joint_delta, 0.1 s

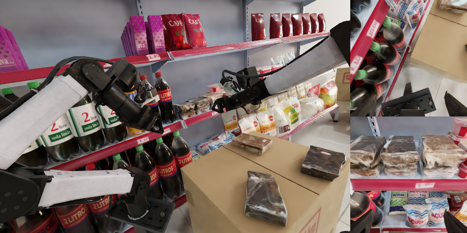R joints 36 107 79 7 -10 -5, 443 56 627, 64 68 -36, 73 -68 0, 92. L joints -18 36 66 -85 0 0, 120 263 656, 55 -17 -82, -30 -95 0, 92. Camera -252 -8 827, 87 40 -30, 36 -92 -18

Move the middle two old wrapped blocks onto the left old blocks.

R530577584535510515500
